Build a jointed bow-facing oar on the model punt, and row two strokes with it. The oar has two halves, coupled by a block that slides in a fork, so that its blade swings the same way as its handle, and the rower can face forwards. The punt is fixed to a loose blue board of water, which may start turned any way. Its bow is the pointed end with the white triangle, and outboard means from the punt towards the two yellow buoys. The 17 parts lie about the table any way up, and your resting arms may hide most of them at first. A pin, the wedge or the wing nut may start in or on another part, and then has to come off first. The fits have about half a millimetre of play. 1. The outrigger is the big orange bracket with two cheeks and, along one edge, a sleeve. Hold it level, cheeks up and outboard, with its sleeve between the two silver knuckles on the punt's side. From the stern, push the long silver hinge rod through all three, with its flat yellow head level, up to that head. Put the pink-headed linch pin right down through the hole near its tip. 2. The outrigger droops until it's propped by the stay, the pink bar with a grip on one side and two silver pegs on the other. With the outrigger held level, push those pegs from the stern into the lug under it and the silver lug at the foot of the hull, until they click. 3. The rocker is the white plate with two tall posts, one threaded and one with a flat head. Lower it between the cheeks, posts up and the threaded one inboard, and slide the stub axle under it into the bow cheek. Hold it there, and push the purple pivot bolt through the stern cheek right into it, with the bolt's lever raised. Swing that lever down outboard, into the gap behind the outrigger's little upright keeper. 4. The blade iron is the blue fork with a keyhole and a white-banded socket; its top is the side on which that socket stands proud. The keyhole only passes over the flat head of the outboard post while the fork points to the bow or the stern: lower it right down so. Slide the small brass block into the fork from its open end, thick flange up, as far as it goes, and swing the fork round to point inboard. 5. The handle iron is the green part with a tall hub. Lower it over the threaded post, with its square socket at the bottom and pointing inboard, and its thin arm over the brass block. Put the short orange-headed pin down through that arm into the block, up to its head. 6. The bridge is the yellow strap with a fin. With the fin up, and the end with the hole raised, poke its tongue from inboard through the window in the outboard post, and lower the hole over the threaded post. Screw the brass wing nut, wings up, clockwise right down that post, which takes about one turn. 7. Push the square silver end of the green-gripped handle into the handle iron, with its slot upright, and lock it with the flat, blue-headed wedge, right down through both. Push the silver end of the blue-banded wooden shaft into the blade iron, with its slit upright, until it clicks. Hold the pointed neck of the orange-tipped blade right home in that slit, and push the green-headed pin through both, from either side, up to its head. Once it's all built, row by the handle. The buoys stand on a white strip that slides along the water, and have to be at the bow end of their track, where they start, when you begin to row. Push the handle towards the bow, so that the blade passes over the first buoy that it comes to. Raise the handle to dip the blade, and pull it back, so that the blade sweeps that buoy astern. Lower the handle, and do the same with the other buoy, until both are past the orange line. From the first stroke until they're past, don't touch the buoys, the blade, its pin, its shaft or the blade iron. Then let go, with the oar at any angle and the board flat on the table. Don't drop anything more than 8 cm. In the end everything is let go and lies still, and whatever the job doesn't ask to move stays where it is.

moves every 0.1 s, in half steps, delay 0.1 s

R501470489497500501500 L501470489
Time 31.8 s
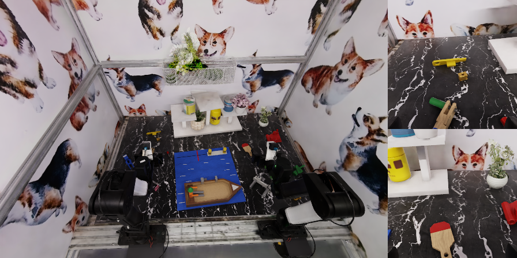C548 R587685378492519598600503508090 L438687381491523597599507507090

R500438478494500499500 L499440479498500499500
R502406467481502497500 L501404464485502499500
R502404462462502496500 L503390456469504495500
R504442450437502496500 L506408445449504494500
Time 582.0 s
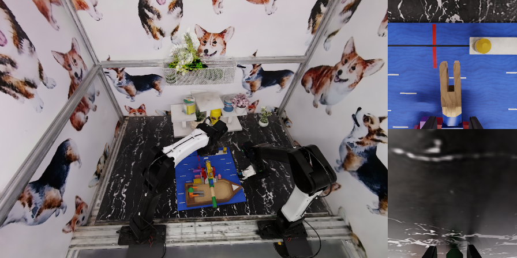C548 R588714353542591502488503599025 L512686372497596529599500513030

R483448520509518505500
R487452534512534511500
R490458545515546515539
R493468544514552516539
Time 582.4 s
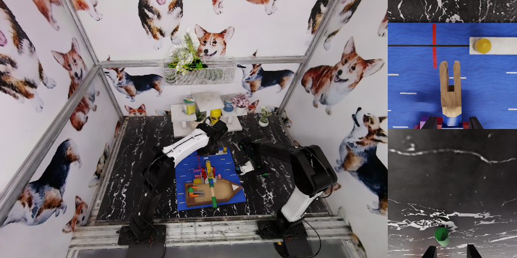C548 R584707359538592505497496600043 L512686372497596529599500513030

R495478540510554516520
R493480539509556518500
R491482543509556518500
R490482545509556518500
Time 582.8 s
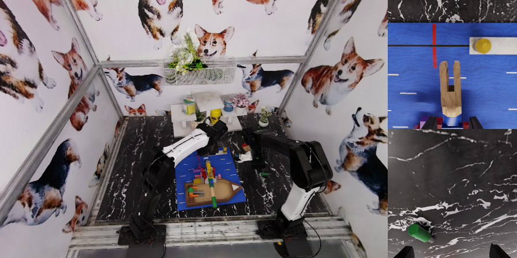C548 R584703367531595502523491597063 L512686372497596529599500513030

R490486545509556518500
R489486546509558518500
R489490546509558518500
R487492550508558520500
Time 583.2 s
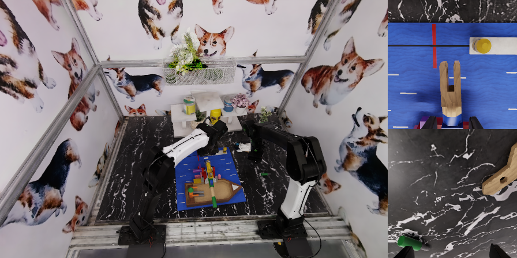C548 R583702376523597500547488588063 L512686372497596529599500513030

R487496550506560519500
R489498551506560519500
R489500551506560519500
R489502551506560519500
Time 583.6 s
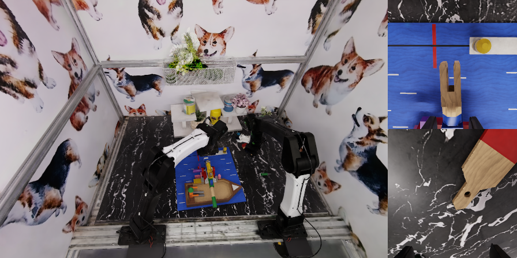C548 R581702385514599499569490572063 L512686372497596529599500513030

R488502548504556518500
R488504544502552517500
R490504536502544514500
R493502521502532510500
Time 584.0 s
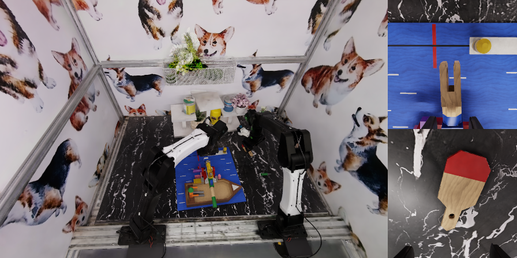C548 R580703392507600499584495553063 L512686372497596529599500513030

R493502517500528509500
R495500518501524507500
R496500525503526508500
R497502523503524508500
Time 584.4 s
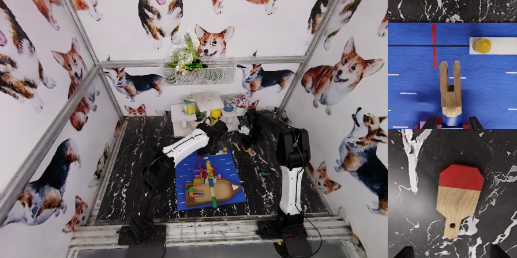C548 R579703394503600499589497545063 L512686372497596529599500513030

R497502523503524508500
R496502525501524507500
R499502520502518505500
R500500513500514504500
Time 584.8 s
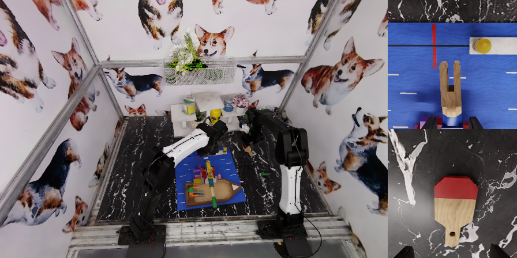C548 R579704397501600500593500537063 L512686372497596529599500513030

R501500507501510503500
R501498507501508503500
R501498507501506503500
R501498507502506501500
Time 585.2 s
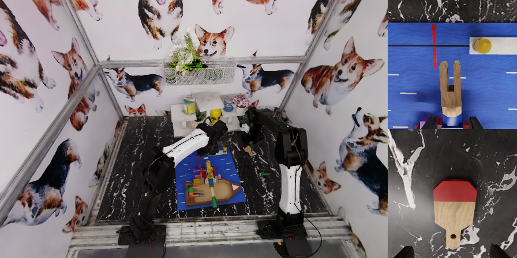C548 R579704397500600499594500535063 L512686372497596529599500513030

R501498507
R500500504
R500500504
hold
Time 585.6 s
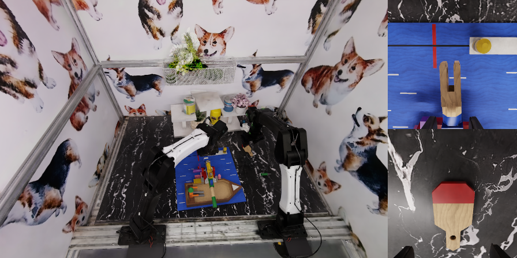C548 R579704398500600500594500533063 L512686372497596529599500513030

hold
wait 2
R502518501
R502532501
R502542501
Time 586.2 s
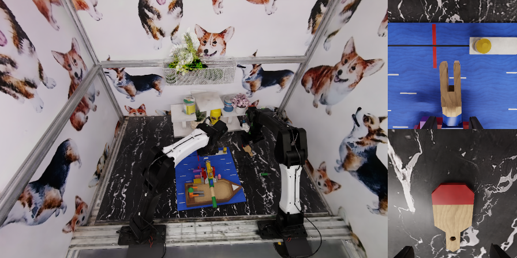C548 R579704398499600501594500533063 L512686372497596529599500513030

R501548498
R502542501499500502500
R501534503
R501526503
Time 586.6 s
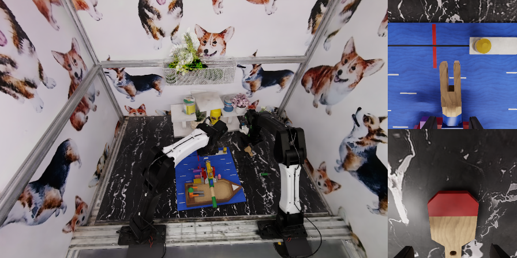C548 R579710398499600500595501532063 L512686372497596529599500513030

R500526500
R499528497
R497530496
R498530495
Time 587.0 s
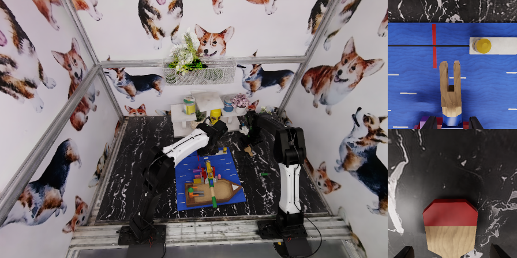C548 R579712399499600500595501532063 L512686372497596529599500513030

R499524497
R499518497
R499514497
R498512495
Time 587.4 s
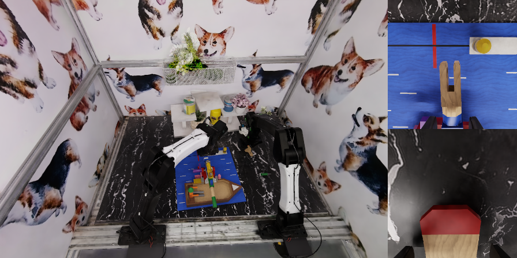C548 R579714399499600500595501532063 L512686372497596529599500513030

R498512495
R499510493
R500508496
R499504497
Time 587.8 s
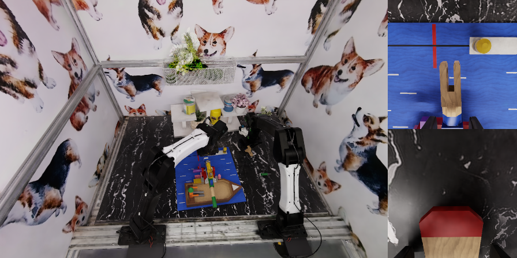C548 R579715398499600500595501532063 L512686372497596529599500513030

hold
hold
hold
hold
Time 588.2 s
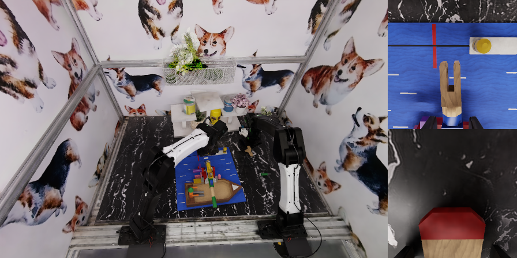C548 R579715398499600500595501532063 L512686372497596529599500513030

R500498500500498500460
R500498500500498500460
R500498500500498500460
R500498500500500500460
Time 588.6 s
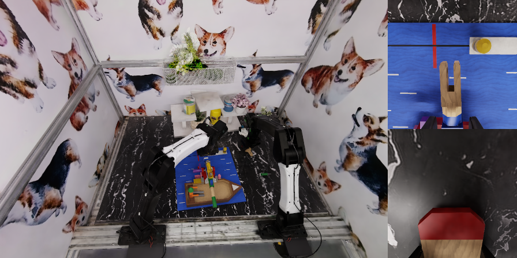C548 R579715398499600500595501533043 L512686372497596529599500513030

R500498500500500500460
R500498500500500500460
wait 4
R500482500 L502488505503512490500
R500464500 L504474509506524480500
R496446500506506510490 L506460514510536472500
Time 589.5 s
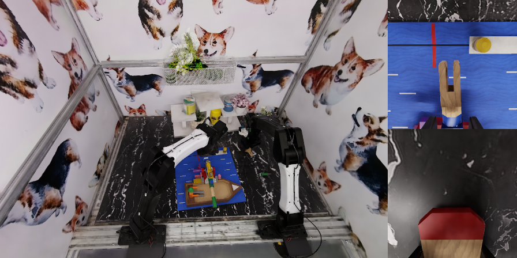C548 R579715397499600499594502533043 L512687371499596528600498510030

R491430504513512518490 L510442523517540464500
R480418503521518529490 L517436527522544462500
R471410503526524536490 L525440526524548463500
R461410506528526542490 L527446526527550467500
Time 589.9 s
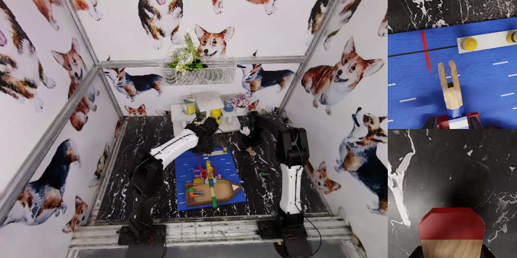C548 R578708396489599503596510527043 L511680373519593532598483492030

R453416512529524544490 L527448526530550468500
R448420513527524548490 L525444525535550468500
R446420512526522550490 L525440526537548468500
R443416513527520552490 L526434527541548469500
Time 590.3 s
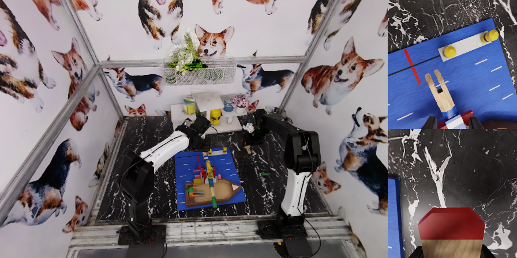C548 R572699394470595513594527518043 L512676375537586535592473471030

R442412517526518554490 L526432527544548469500
R442408517525516556490 L526432527544548471500
R440406516525514556490 L525432526546546472500
R439404513522510557490 L525430525551544472531
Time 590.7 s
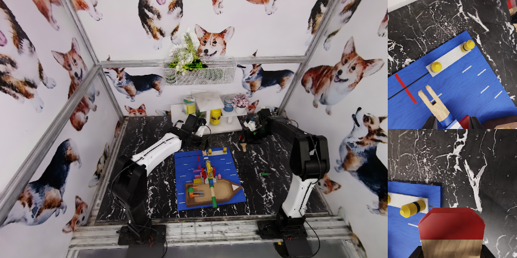C548 R565691394450584523587548513043 L513671377553576538581469450030

R438400510521508559490 L523430521552544473531
R437396512520504560490 L523428521556544475516
R439396509520500560490 L522424523558542476500
R437392508519496559490 L520424522559542477500
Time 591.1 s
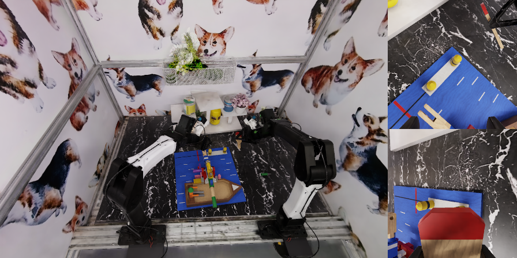C548 R557682394432567528572568512043 L514667379566563540568473431060

R436390505519492559490 L519422519559542477500
R436386502517488558490 L518422518561540478500
R433386499514484559490 L518420516563538479500
R430386495513478557490 L518422514565538480500
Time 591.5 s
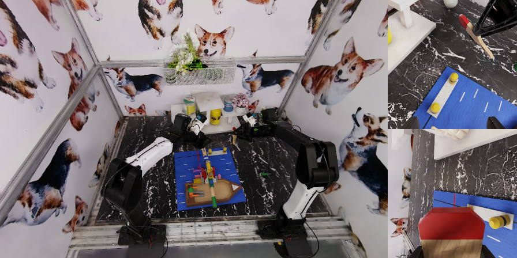C548 R550672394416547529552584514043 L515662382577550540554484417060

R423388491514474555490 L516422513566536482500
R420400490512470549490 L513424514567534483500
R421414490510468546490 L513428514567534483500
R433440494507470538490 L510434515566532485500
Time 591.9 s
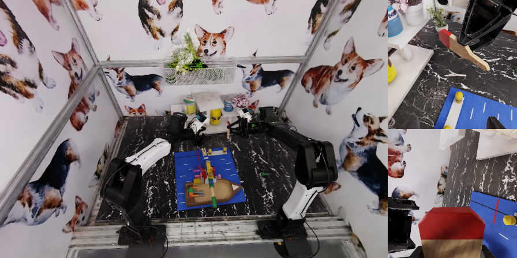C548 R539660393405525520529593521043 L516655383585535540541503409060

R444464500507474531490 L510442516566532487500
R463474501508482520490 L510454519565530489500
R479474501510490512490 L511468522564530490500
R489474499510494507490 L510472523563528492500
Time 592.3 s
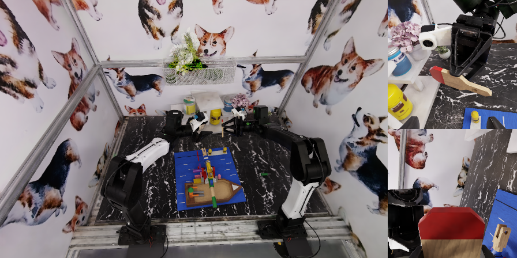C548 R533658394402515511517596521043 L517648386591520536531525408060

R491478500511496506490 L509472525565526491500
R491480500509496505490 L508470527566524490500
R491482500509496505490 L508470527568524491500
R492486498507496504490 L508472527571524490500
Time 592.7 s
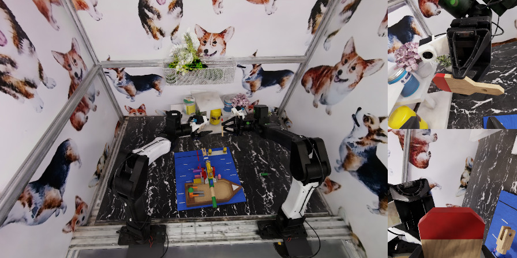C548 R532657394401513510515596523043 L518650390595510530522545414060

R494490499505498503490 L505476525573522491500
R497494501 L505482521573520491500
L504486518572520492500
L504488518573518493500
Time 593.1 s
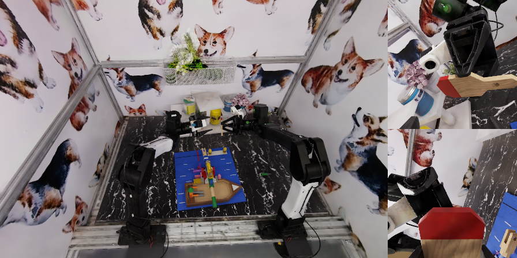C548 R531655394401511510513596526043 L520651393597500523517566427060

L502490517573518493500
L503496515572516492500
L503500515571516494500
L504502513570514496500
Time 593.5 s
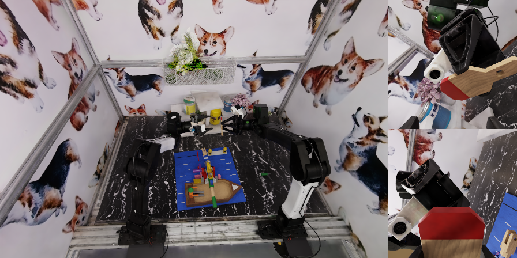C548 R531655394401511510513596526043 L521652396599492514514584447060

L504504513570512496500
L507504513568512495500
L510510512567512497500
L513512509565510496500
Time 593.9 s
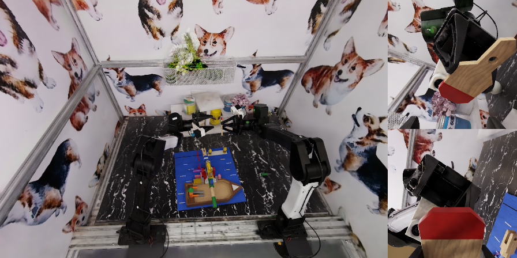C548 R531655394401511510513596526043 L523653398599487504513595473060

L515510506564510498500
L520508501560510498500
L522508498556510497500
L517510498547508497500
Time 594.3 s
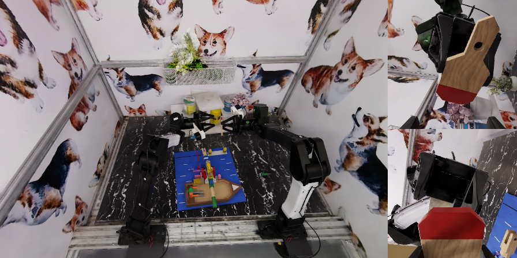C548 R531655394401511510513596526043 L525652400599486497515599500060

L520512497543508500500
L521514495541506499500
L522512496541506499500
L517516498530504500500
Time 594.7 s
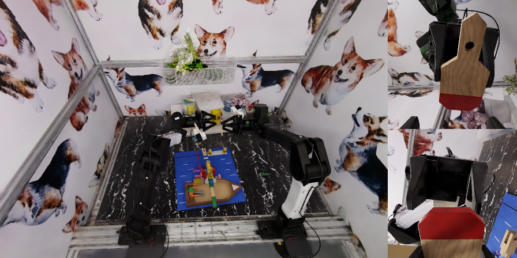C548 R531655394401511510513596526043 L527651399599486492516597520060

L511520501518504500500
L505520503508502502500
L504520505
L504520505
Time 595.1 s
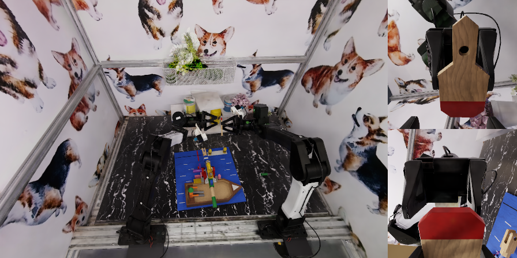C548 R531656394401511510514596526043 L528652398598486490516595526060

L504518505
L504516505
L504512505
L504506502
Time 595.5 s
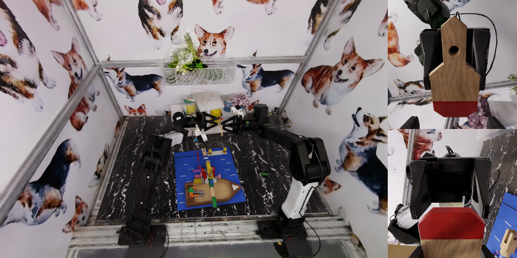C548 R531656394401511510514596525043 L528654399599487489516595526060

hold
hold
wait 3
L510496498
L522494498
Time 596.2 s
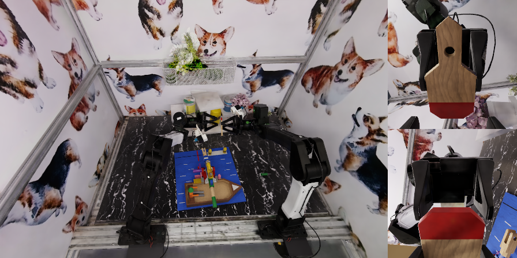C548 R531656394401511510514596525043 L529654399599487489516595526060

L522494496
L523492499
L519492503
L514490507
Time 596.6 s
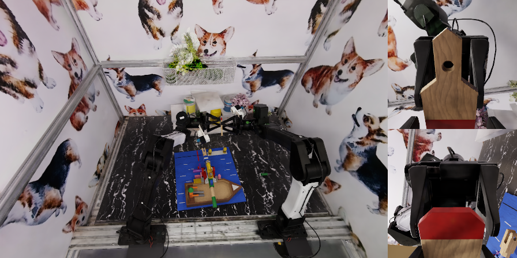C548 R531656394401512510514596525043 L533654397598488487515595526060

L516490508
L517490507
L517492507
L512494506
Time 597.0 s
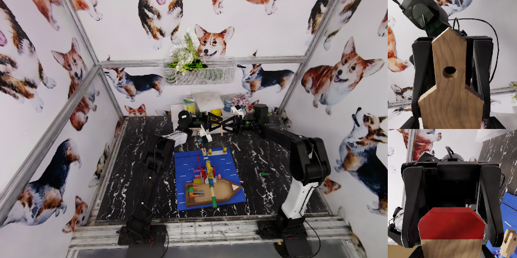C548 R531656394401512510514596525043 L535653397598488487515595526060

L505496507
L500496509498496499460
L498496508498496499460
L498496508499496497460
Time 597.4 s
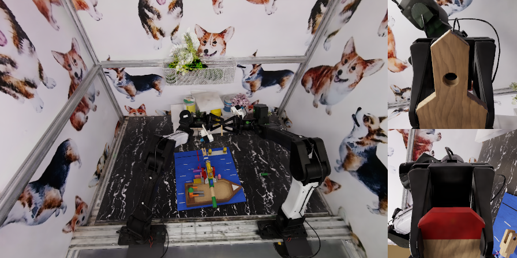C548 R532656394401512510514596525043 L536653397598488487515595526043

L498496508499496497460
L498496508499496497460
L499496506
L499496506
L500496504
L500496504
L500496504
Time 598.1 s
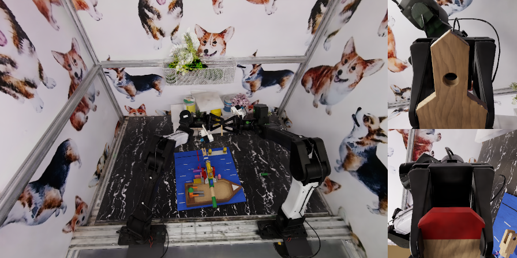C548 R532656394401512510514596525043 L536653397598488487515595526043

L500496504
L500496504
L500496504
L500496504
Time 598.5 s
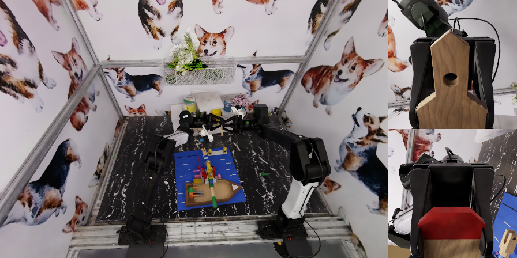C548 R532656394401512510514596525043 L536653397598487487516595526043

L500496504
L500496504
L500496504
L501496503
L501496503
R499498497500498500514 L501496503
R499498497502498501513 L501498503
R499498497502498501512 L501496503
L498504490502506505490
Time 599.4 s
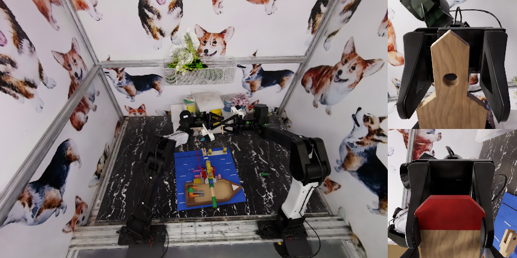C548 R532656394401511509513596526055 L537652400599484493517595526043

L499510481502512505490
L499510481503512506490
R515500501 L499508479503512506490
R527498501 L499506484502510505490
